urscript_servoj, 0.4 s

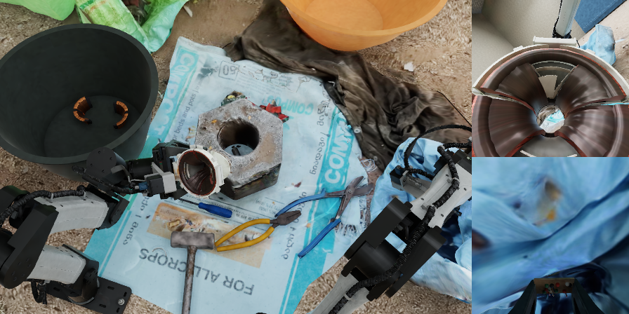R joints -29 121 99 -62 2 -91, 377 -443 64, 8 -9 -99, 88 -47 11, 35. L joints -11 76 16 74 57 30, 261 36 227, 37 -92 13, -66 -36 -66, 60. Camera -134 -162 1051, 46 15 -87, 32 -95 0
servoj([-0.5036, 2.1146, 1.7299, -1.0756, 0.0383, -1.5820]) # right
rq_move(161) # right
servoj([-0.1871, 1.3309, 0.2817, 1.2961, 0.9887, 0.5250]) # left
rq_move(92) # left

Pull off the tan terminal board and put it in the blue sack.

servoj([-0.5270, 2.1766, 1.6417, -0.9288, 0.0374, -1.5972]) # right
rq_move(255) # right
rq_move(202) # left
